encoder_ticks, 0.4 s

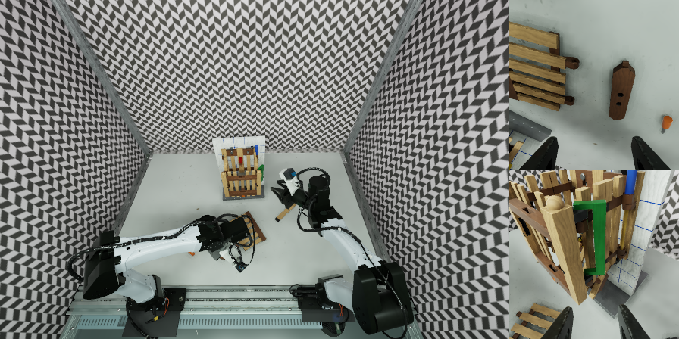R joints 11 70 40 12 -36 -10, 345 -137 226, 64 72 -27, 74 -67 -2, 35. L joints -65 88 67 -62 -17 73, 163 63 112, 29 3 -96, -65 74 -17, 57. Camera -113 -59 887, 63 1 -77, 0 -100 -1
2170,2848,2501,2184,1635,1933,35,1308,3052,2809,1344,1856,2881,57

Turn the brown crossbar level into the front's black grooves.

2170,2848,2501,2184,1635,1933,36,1323,3119,2754,1356,1874,2883,58
